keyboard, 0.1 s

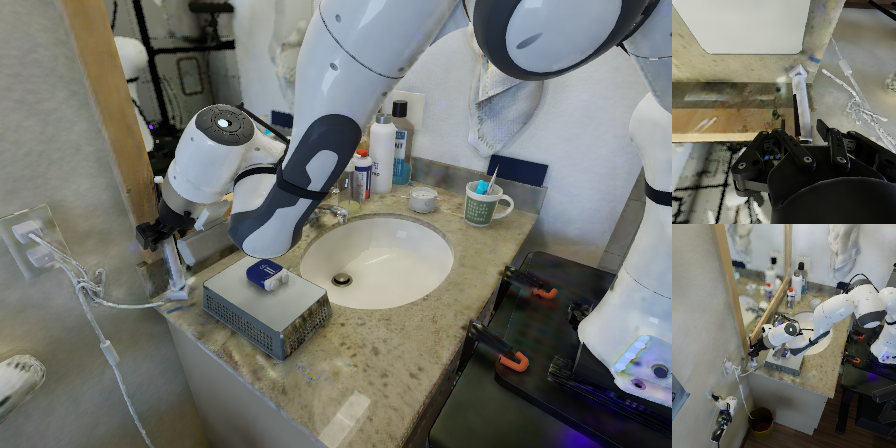R -330 377 583, -56 74 38, -59 -3 -81, 60. Camera 516, 0 51 86, 100 1 0

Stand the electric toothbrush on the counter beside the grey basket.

> x40
